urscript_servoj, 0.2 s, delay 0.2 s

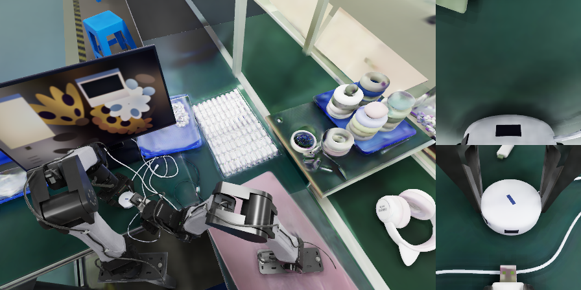R joints 74 120 57 29 13 8, 175 233 24, 44 71 -55, 85 -52 0, 23. L joints 22 101 59 -62 12 -35, 225 310 20, -16 -26 -95, 85 -53 0, 60. Camera -110 -28 834, 57 -1 -82, -3 -100 -1
servoj([1.2895, 2.0865, 0.9946, 0.5102, 0.2261, 0.1326]) # right
rq_move(192) # right
servoj([0.3757, 1.7644, 1.0248, -1.0751, 0.2013, -0.6066]) # left
rq_move(88) # left

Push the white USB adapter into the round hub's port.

servoj([1.2831, 2.1383, 1.0857, 0.4553, 0.2230, 0.1294]) # right
rq_move(255) # right
rq_move(199) # left
